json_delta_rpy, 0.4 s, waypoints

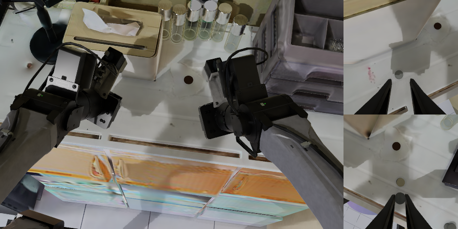R 300 -81 49, 38 18 -91, 42 -91 -1, 22. L 305 150 43, 51 -23 -83, -38 -92 2, 40. Camera 2 12 706, 40 0 -92, 12 -99 6

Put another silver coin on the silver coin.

{"right": {"position": {"x": 6.0, "y": 0.7, "z": 2.0}, "rotation": {"roll": 0.1, "pitch": -1.3, "yaw": -0.6}, "grip": 0.13}, "left": {"position": {"x": 2.1, "y": 0.8, "z": -2.9}, "rotation": {"roll": 0.7, "pitch": -0.7, "yaw": 0.4}}}
